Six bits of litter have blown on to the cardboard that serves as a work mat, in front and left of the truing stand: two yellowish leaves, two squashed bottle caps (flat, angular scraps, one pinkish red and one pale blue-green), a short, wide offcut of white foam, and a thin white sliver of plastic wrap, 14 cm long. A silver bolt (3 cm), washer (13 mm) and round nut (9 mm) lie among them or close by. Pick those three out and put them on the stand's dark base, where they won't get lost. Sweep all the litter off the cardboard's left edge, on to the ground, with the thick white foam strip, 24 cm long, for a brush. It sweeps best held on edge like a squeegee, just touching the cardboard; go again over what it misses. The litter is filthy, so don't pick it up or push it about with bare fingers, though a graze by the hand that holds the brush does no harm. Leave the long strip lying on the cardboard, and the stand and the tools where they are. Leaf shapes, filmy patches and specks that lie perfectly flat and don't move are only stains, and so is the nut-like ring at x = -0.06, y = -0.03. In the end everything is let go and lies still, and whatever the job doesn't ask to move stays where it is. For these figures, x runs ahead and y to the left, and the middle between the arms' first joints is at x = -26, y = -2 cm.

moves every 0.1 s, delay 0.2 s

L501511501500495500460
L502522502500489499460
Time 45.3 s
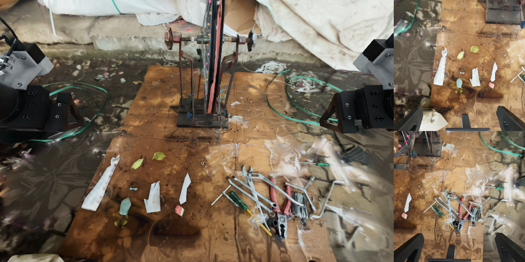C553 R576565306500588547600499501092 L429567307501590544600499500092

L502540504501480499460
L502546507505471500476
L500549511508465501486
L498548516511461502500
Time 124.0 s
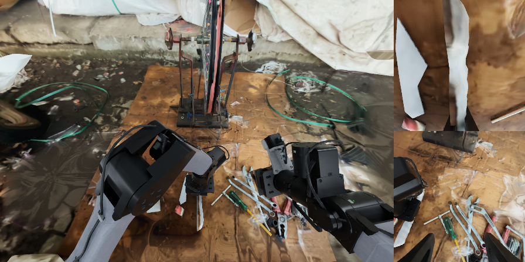C553 R550618304483576563597500526065 L503675304499600497600501500008

L501502501
hold
hold
hold
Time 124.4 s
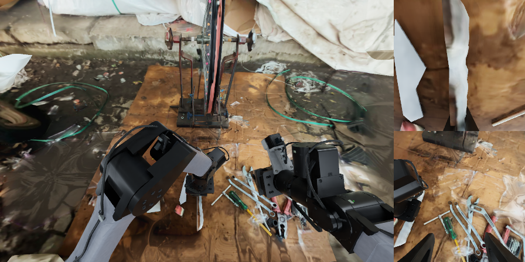C553 R550618304483576563597500526065 L503676304499600498600501499008

L485500500
L470501501
L464500499
L451500500
L440500499499501505500
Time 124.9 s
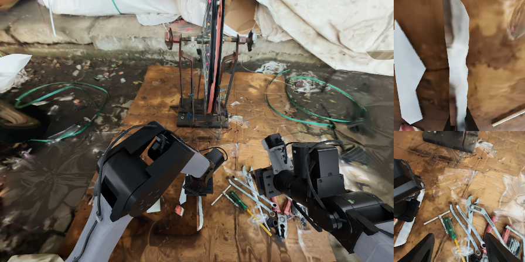C553 R550618304483576563597500526065 L503676304503600500600497499008

L440499498498501507500
L439499497498502508500
L439498496498503508500
L441498494498502508500
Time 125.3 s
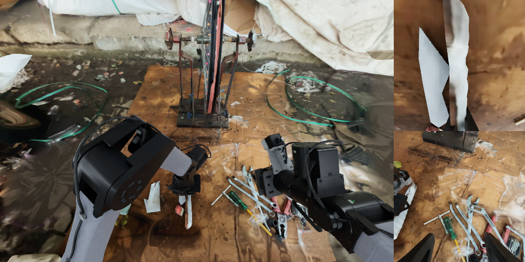C553 R550618304483576563597500526065 L492676306507600501600493501008

L440498494497502507500
L440497494498503507500
L444497494498503507500
L443497493498503507500
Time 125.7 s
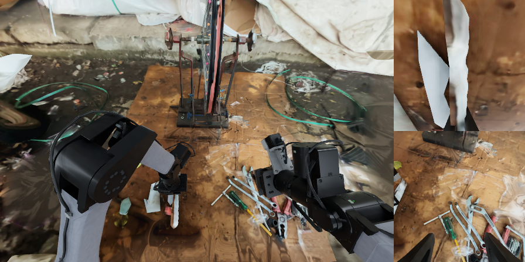C553 R550618304483576563597500526065 L479676306506600501600494502008

L443496494498503506500
L446496494498503506500
L445496494498503506500
L446496494498504506500
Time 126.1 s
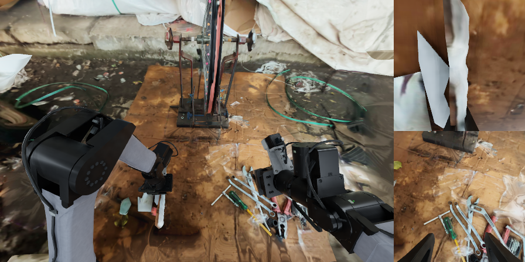C553 R550618304483576563597500526065 L465676306506600501600494502008

L450496494498503506500
L448495494498503505500
L447495495498503505500
L449495495499503505500
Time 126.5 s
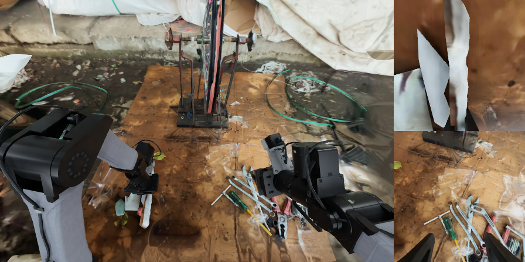C553 R550618304483576563597500526065 L453676306506600500600494502008

L448494495499504505500
L447494494498504506500
L450494495498504505500
L448493495498504506500
